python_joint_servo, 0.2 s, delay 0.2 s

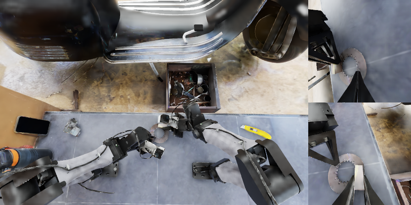R joints 26 88 27 0 -40 -43, 200 -44 21, 4 74 -67, 99 -14 -9, 18. L joints -58 77 19 9 9 57, 140 10 16, 21 -62 -76, -82 31 -48, 0. Camera 87 1 775, 30 1 -95, 2 -100 -1
right.servo_j([0.459, 1.539, 0.472, 0.002, -0.690, -0.759])
right.gripper.move(0.018)
left.servo_j([-1.008, 1.349, 0.327, 0.162, 0.160, 1.002])
left.gripper.move(0.000)

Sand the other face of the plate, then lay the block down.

right.servo_j([0.424, 1.490, 0.431, -0.080, -0.705, -0.780])
right.gripper.move(0.006)
left.servo_j([-1.005, 1.357, 0.321, 0.113, 0.155, 1.000])
